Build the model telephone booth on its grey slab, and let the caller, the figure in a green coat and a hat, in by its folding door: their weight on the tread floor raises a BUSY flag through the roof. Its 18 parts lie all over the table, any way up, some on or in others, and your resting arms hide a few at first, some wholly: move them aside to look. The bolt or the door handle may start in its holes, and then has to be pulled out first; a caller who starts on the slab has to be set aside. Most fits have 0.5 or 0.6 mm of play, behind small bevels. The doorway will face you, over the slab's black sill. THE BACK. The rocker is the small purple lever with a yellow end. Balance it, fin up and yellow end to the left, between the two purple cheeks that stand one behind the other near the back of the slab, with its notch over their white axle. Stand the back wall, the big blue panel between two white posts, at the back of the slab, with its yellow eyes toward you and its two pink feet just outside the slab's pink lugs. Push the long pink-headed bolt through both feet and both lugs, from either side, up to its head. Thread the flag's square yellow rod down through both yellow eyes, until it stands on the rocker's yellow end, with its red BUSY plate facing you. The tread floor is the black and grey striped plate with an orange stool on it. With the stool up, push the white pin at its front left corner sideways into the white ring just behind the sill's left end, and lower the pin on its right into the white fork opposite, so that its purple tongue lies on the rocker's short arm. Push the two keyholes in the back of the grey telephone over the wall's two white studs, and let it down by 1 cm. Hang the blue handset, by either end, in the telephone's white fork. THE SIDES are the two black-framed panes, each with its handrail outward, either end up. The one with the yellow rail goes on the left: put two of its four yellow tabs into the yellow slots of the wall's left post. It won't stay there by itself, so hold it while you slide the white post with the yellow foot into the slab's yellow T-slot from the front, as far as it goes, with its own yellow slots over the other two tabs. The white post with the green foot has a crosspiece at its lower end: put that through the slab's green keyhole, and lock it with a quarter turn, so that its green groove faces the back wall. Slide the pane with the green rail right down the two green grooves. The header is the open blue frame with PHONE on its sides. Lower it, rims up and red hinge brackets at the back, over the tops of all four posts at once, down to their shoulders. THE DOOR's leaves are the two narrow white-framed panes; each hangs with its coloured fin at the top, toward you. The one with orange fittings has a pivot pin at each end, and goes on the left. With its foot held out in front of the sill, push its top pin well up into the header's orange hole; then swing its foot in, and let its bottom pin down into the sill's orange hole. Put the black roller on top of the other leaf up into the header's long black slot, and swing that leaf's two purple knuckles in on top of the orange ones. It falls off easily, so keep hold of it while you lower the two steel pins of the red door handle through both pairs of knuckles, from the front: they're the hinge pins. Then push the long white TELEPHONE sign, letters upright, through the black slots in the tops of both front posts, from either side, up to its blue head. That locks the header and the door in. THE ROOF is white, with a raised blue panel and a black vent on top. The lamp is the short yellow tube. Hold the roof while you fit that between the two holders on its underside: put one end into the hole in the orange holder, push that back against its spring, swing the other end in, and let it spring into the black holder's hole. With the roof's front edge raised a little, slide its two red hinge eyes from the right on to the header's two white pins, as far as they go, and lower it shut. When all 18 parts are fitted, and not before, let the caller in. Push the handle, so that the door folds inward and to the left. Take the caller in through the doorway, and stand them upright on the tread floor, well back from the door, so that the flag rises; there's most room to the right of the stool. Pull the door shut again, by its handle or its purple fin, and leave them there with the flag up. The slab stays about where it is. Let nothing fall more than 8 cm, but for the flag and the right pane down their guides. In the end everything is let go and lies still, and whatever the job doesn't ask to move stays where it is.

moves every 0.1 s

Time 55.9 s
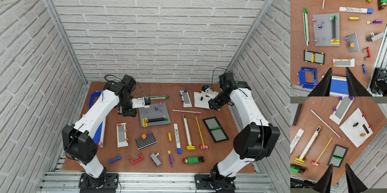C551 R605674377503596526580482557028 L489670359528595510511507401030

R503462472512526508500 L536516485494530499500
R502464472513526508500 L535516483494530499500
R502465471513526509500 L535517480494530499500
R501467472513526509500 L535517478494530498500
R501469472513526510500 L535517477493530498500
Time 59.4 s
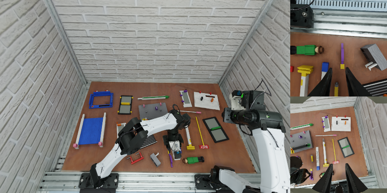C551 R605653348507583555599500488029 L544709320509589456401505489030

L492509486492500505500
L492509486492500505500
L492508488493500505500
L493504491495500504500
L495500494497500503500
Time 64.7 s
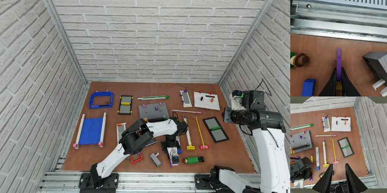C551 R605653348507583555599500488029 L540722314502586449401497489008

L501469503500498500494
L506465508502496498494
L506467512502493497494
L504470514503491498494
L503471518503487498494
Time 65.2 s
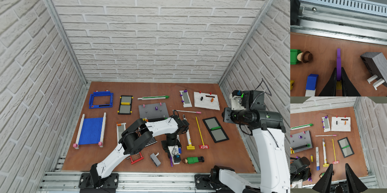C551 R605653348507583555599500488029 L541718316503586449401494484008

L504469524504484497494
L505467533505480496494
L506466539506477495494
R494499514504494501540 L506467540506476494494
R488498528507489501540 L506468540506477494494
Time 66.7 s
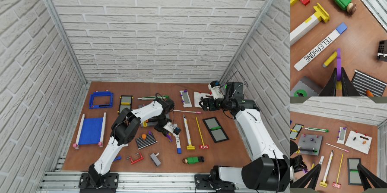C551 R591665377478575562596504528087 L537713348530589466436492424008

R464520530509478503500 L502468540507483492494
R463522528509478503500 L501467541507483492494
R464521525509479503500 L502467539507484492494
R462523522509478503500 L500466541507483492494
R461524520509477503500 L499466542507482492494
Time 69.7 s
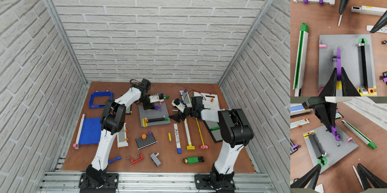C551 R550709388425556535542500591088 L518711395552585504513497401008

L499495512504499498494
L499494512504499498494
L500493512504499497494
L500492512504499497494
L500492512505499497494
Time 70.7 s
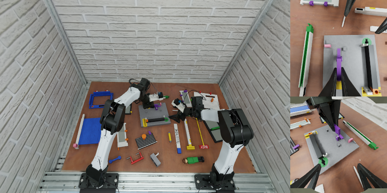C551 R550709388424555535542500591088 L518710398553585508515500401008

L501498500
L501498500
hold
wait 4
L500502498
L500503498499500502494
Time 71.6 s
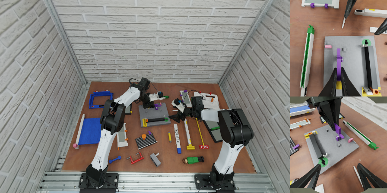C551 R550709388424555535542500591088 L518709398554584508514500401008

L500504498498500503494
L501505497498500503494
L500506496498500503494
L499507495498500503494
L499507496498500503494
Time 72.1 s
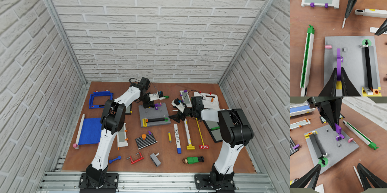C551 R550709388424555535542500591088 L518709398553584507514499401008

L499508497499500503494
L499507497499500503494
L499506497
L499506497
L499507497
L499507497
L499508497
L499508497
L499509497
L499510497
L499511498
L499513497
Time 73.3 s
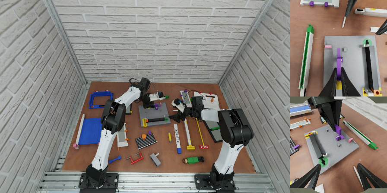C551 R550709388424555535542500591088 L518710399553584507514499401008

L498514497
L498514497
L498514496499500503494
L499513495499500503494
L498512495499500503494
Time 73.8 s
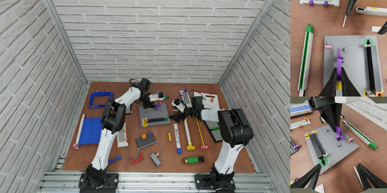C551 R550709388424555535542500591088 L518711399553584507514499401008

L498511496499500503494
L498511496499500503494
L499510496499500503494
L498510496499499503494
L500500500500500500494
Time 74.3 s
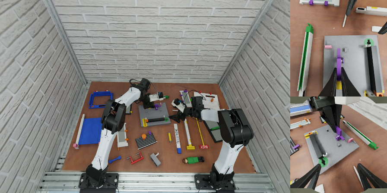C551 R550709388424555535542500591088 L519711399554584507514499401008

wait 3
L499498499
L499495498
L499493497499500502494
L498491497
L498488497
L499486498500500502494
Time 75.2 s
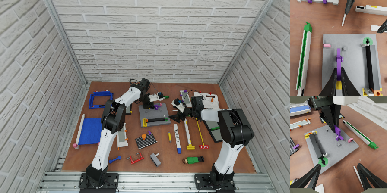C551 R550709388424555535542500591088 L518711398552585506515498401008

L499485499
L500484500501500501494
L501488500
L502489501
L503491502
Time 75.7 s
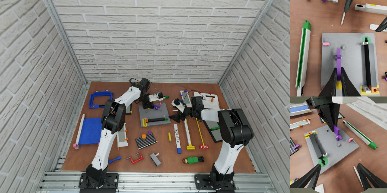C551 R550709388424555535542500591088 L517711397551586505515497401008

L503493502
L503494502
L503495502
L503495502
L503495502
L503495501
L503495501
L502495501
L502495501
L501496501
L501496501
L501496501
L500496501
L500496501
L500496501
L500496501
L500496501
L500496501
L500496501
L500496500
L500496500
L500497500
L500497501
L500497500
L500497500
L500497500
L500497500
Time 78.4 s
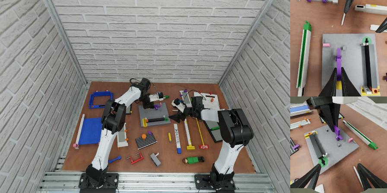C551 R550709388424555535542500591088 L518711397551586506515498401008

L500497500
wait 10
L500502500
L500503500
L500503500
L500503500
L500504500
L501505500
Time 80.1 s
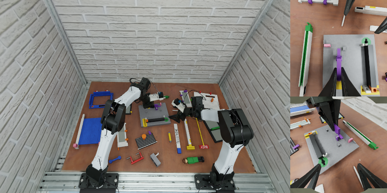C551 R550709388424555535542500591088 L518710398551586506515499401008

L500505500
L500505499
L500506499
L500505499
L500505499
L500505499
L500505499
L500505499
L500505499
L500505499
L500504499
L500504499
L500504499
L500504499
L500503499
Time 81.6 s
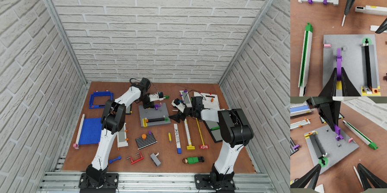C551 R550709388424555535542500591088 L518710398551586507515499401008

L500503500
L500503500
L500503500
L500503500
L500502500
L500502500
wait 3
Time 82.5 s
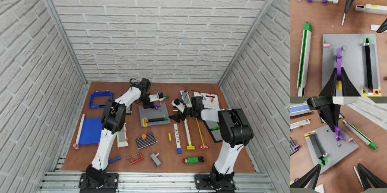C551 R550709388424555535542500591088 L518711398551586506515498401008

hold
L500500500
L500501500500499500494
hold
L500502499
L500502499
L499502499
L499502500
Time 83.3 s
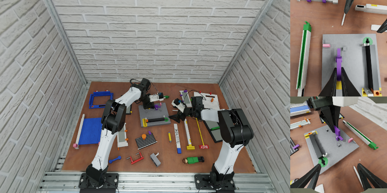C551 R550709388424555535542500591088 L518712398551586506514499401008

L499502500
L499502500
hold
L499503500
L499504500
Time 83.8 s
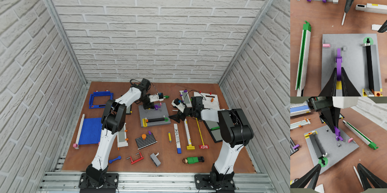C551 R550709388424555535542500591088 L518712398551586506515499401008

L499505500
L499505500
L499505500
L499506500
L499504500
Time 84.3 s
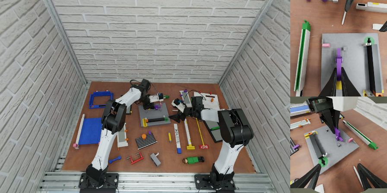C551 R550709388424555535542500591088 L518713398551586507515499401008

L499504500
L499504500
L499504500
L499503500
L500503500
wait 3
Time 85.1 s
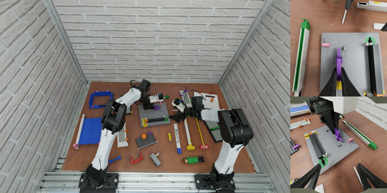C551 R550709388424555535542500591088 L518714398551586506515498401008

L500501500500500500528
L500501500500500500528
L500500500500500500520
L499499499
L499498499
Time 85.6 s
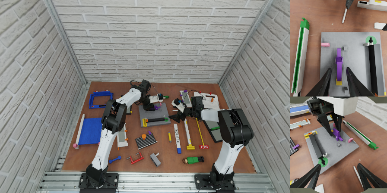C551 R550709388424555535542500591088 L518715398551586506515498401034

L499498499
L500496500
L500496501
L498492500
L495487500
L490479499
L486470497
L485464497
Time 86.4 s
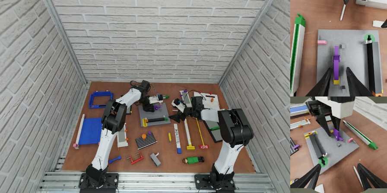C551 R550709388424555535542500591088 L517715396550587504515495401034

L484458500503500499500
L488461502504500498500
L493467502504501498500
L497473502504501498500
L499475502504501498500
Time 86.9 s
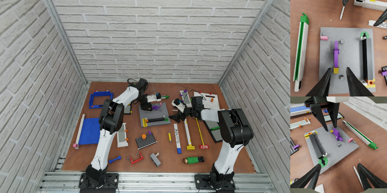C551 R550709388424555535542500591088 L513711395549587503516495401034

L499475504504501497500
L499475504505501497500
L500476504505501497500
L500481504504501498500
L501490502
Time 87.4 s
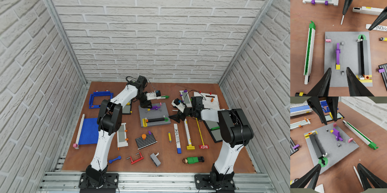C551 R550709388424555535542500591088 L513704397551586507515499401034

hold
L500506497
L500506497
L500506498
L500506498
L500506498
L500506498
L500506499
L500506499
L500505499
L500505499
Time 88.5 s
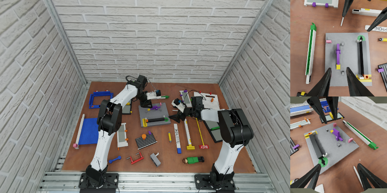C551 R550709388424555535542500591088 L513703396551586507515499401034

L500505499
L500504500
L500503500
L500503501
L500502501
R508498499495506497500 L485500498496492502500
R517497498489512495500 L471497496493485504500
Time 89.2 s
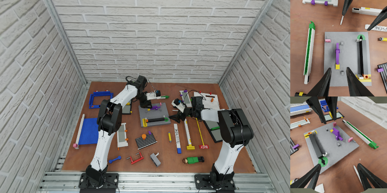C551 R550710387426557534543502590088 L512705395550586505517496402034

R516496498490511496500 L472496496494486504500
R521485500490514496500 L466483497497484505500
R525478502491516495500 L463470496499483506500
R526476502491517495500 L463466494500483506500
R530471501491518495500 L459466492499481506500
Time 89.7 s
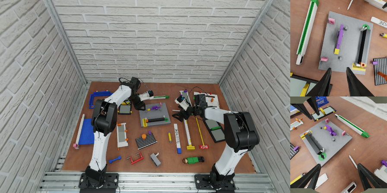C551 R557706387435565539557508582088 L499705392544589505536488407034

R533471498490520495500 L456472488498480507500
R531474496490519495500 L460478487497483507500
R532472493491519495500 L461479486497483507500
R533470490491520495500 L460479484497482507500
R533472489492519495500 L462480483498483507500
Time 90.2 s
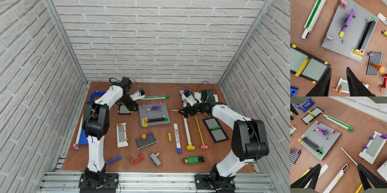C551 R568695386448573545574511567088 L485702387538592507555484418034

R534470487492520495500 L462479481498482507500
R534470484492520495500 L462479481498482507500
R533471482492520495500 L463481480498483507500
R533471478493520495500 L463483478498483507500
R533471476493521496500 L464484476497483507500
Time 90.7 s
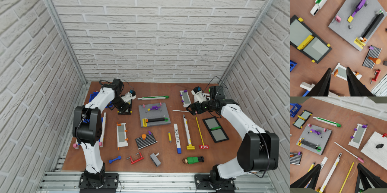C551 R579683381463579549587511548088 L472698379531595509571483431034

R533472474493521496500 L465485475497483507500
R533471472493521496500 L465486474497482507500
R532472469494521495500 L466487473497482508500
R532473466494521495500 L466488471497482508500
R531474463494521495500 L467489470497482508500
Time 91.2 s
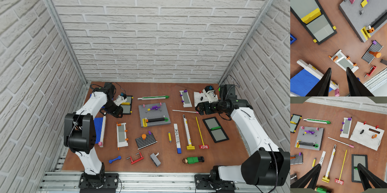C551 R590672372479583552596508526088 L461697369524597508584483449034

R531475462495520496500 L467490469497482508500
R529477462495520496500 L468491469497482508500
R528477460496519496500 L469492467497482508500
R526476460497519496500 L469493464496481509500
R523479463498517496500 L472493466496483508500
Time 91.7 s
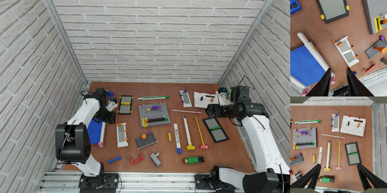C551 R598663360492585552600505507088 L452696358518598507593485467034

R520480466499516496500 L472495464496482509500
R518482468499515497500 L472497461495481509500
R516486474499512497500 L475497465496483508500
R513484480502510498500 L476498464496483508500
R510484485504508498500 L477499463496483508500
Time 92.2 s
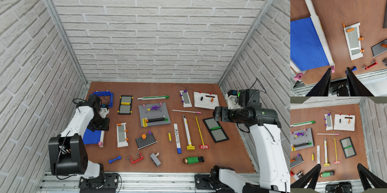C551 R603656350502585553600502493088 L443697345512599504599489490034

R508487490504506498500 L481499469497487508500
R507490494503505498500 L483498472498488507500
R506494496502504499500 L484499475499488507500
R505496497501503499500 L485506478500489507500
R505496498501503499500 L487509484501491506500
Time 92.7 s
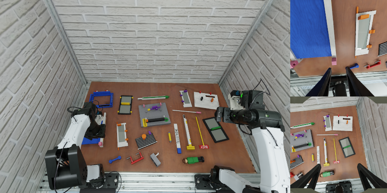C551 R604654348504584554600501490088 L440700335508600502600491504034

R504496498502502499500 L488510491502494506500
R504496499502502499500 L490508496502496506500
R502497499 L491505498502497506500
R501498500 L493504498501498505500
L493503496501499505500
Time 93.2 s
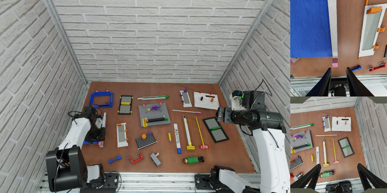C551 R605653347506583555599500488088 L439704332508600501599492507034

L494504495500499504500
L494504494499499504500
L494502496500499504500
L493500497500499505500
L493499498500499505500
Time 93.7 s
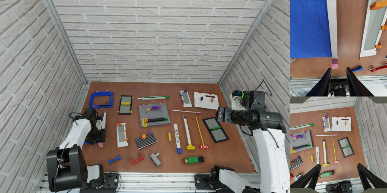C551 R605653347506583555599500488088 L439706331508600500599492508034

L493498498500499505500
L493498498500499504500
L494498498500499504500
L495498498500499504500
L496498498
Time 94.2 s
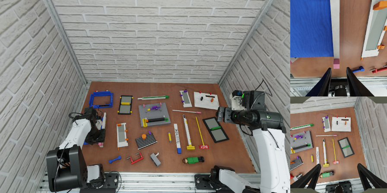C551 R605653347506583555599500488088 L438706331505600500600495508034

L497497499
L499498499
hold
hold
hold
